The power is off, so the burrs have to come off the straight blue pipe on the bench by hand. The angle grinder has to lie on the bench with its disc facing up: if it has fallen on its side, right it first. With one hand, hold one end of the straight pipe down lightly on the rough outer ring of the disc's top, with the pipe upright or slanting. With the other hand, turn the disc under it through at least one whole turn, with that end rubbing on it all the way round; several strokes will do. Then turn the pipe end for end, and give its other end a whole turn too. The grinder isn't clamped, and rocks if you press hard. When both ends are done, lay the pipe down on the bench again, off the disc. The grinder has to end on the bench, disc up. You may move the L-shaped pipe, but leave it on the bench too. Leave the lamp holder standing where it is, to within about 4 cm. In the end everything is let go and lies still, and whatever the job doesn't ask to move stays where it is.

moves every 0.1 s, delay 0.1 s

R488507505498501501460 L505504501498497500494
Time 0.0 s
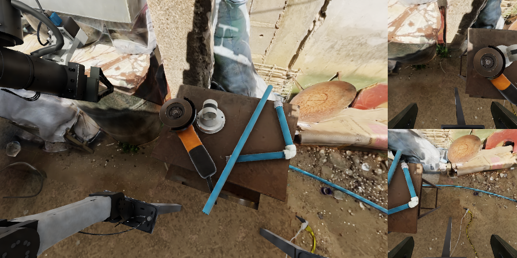C566 R600582270512589545596501473093 L429580315511589544597500476092

R476514510495502502460 L510509502496493499494
R468519514493504503473 L514512504494490499500
R469519515493508502491 L514514505493487499500
R471520515493510502500 L513514505493486499500
R472520515494511502500 L512513504493485499500
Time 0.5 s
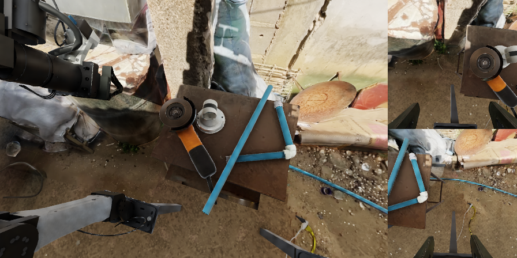C566 R587589274507593537597502476045 L434584316509592539598497483087

R472519516494512502500 L512513504493485499500
R471519517494511502500 L513513504493484499500
R470519517494511502500 L513512504493485499500
R470518517495511502500 L513510503494485499500
R469516518496510502500 L514508504495485499500
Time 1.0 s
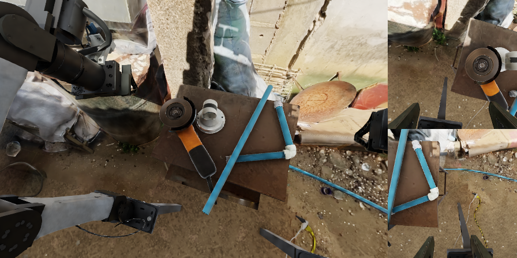C566 R573598280506597524595501470045 L440591317505596529600495498087

R469514519496510502500 L514506505496485499500
R468513521497510502500 L514506506496485499500
R467510522498509502500 L515504507496485499500
R466510521498509502500 L515503507497485499500
R465510522498509502500 L516504508497486499500
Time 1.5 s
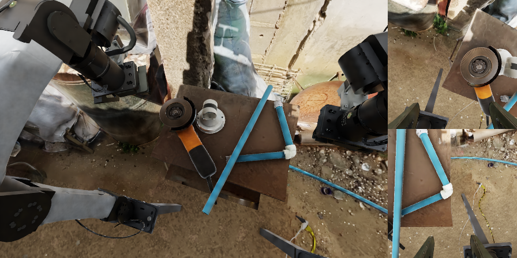C566 R559608286505599512593500463045 L446597318501598519599496515087

R464511521497509503500 L516504507497486499500
R464512521497508504500 L516505507497486499500
R463513520497508504500 L517506507497486499500
R463515519496507504500 L517508507496486499500
R462516518496507504500 L518509507496486499500
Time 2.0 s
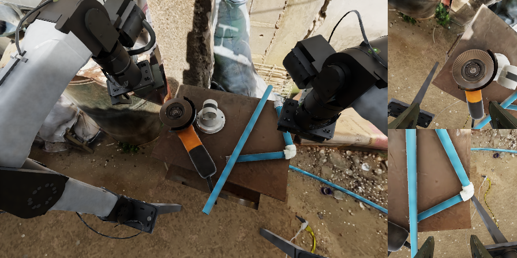C566 R545617293504600504590498457045 L452602320499599511595497530087

R463518518496507505500 L520512507496486498500
R463519517496507505500 L522514507496486498500
R466518516497506504500 L522514506496487497500
R474511512498505503500 L518509505498490497500
R477509510499504503500 L517507506499492497500
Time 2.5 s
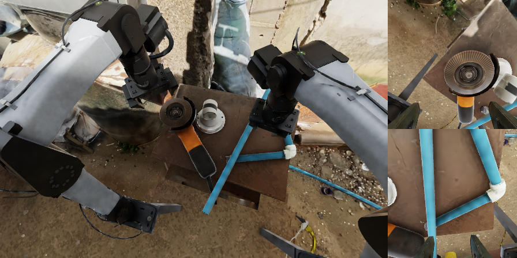C566 R532627299500600495588497453045 L458610321496600502590503544087

R480506511500504503500 L516507506499493497500
R480507511500504503500 L516509506499494497500
R482507509499503503500 L515507506499494497500
R485506507499503502500 L513505504500495497500
R486503507500502502500 L512504503500496497500
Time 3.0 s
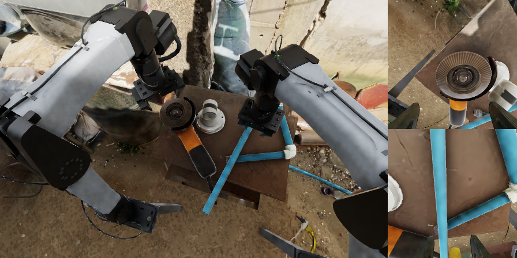C566 R526632301498600491586497450045 L461615322497600499586503551087

R487502507 L512504503499497498500
R487502507501502502500 L511505501498497498500
R488503507 L511506502498497498500
R488503506500502502500 L511504503500498498500
R490501505 L509502503
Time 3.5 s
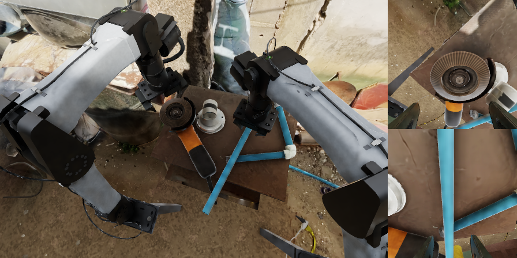C566 R524634302497599490586497448045 L463617323498600497584503554087

R492499504 L508501502
R493497504 L506500501
R494497504 L506500501
R494497504 L506500501
R494497504 L506500501
